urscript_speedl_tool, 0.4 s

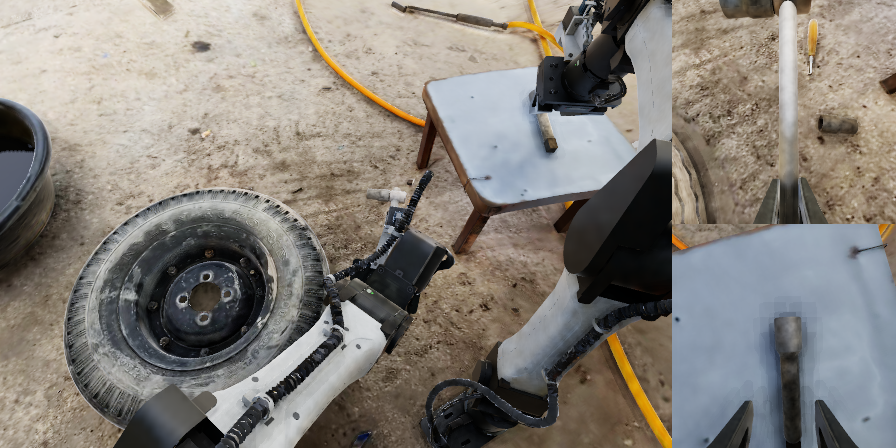R 332 424 479, 4 91 42, 100 0 -9, 44. L 76 589 276, 11 76 63, 98 2 -20, 13. Camera 668, -1 85 53, 100 1 0

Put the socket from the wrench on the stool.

speedl(in_tool([-0.079, -0.199, -0.109, -0.14, 0.26, 0.57]), a=5) # right
rq_move(135) # right
speedl(in_tool([0.233, -0.017, -0.060, 0.23, 0.99, -0.83]), a=5) # left
rq_move(255) # left
